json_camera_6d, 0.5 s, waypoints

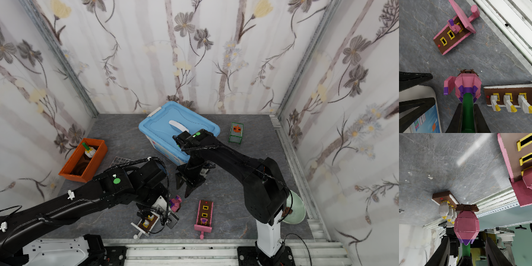R -63 221 676, -38 85 36, 71 52 -48, 43. L -120 250 626, 36 53 77, -66 73 -19, 14. Camera 803, 1 -63 -77
{"right": {"position": [-0.063, 0.221, 0.676], "rotation": [0.594, -0.077, 0.801, 0.710, 0.519, -0.477], "gripper": 0.043}, "left": {"position": [-0.120, 0.250, 0.626], "rotation": [0.662, 0.435, -0.611, -0.657, 0.728, -0.194], "gripper": 0.014}}

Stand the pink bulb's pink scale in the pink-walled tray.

{"right": {"position": [-0.067, 0.221, 0.674], "rotation": [0.590, -0.069, 0.804, 0.706, 0.527, -0.473], "gripper": 0.044}, "left": {"position": [-0.120, 0.250, 0.626], "rotation": [0.661, 0.434, -0.612, -0.657, 0.728, -0.194], "gripper": 0.000}}
